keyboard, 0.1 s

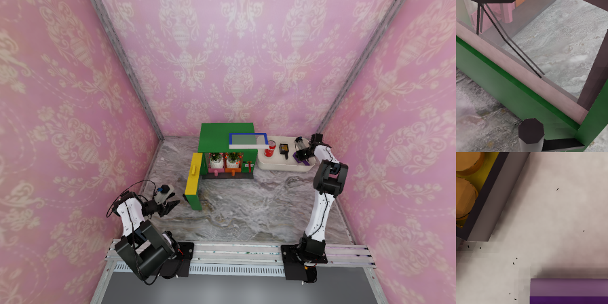R 467 851 651, -18 86 47, 94 1 34, 4. L -258 740 306, 67 51 54, 63 -1 -77, 47. Camera 889, 0 78 63, 100 0 0

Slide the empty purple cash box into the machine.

R> a1 r7 w1 x4
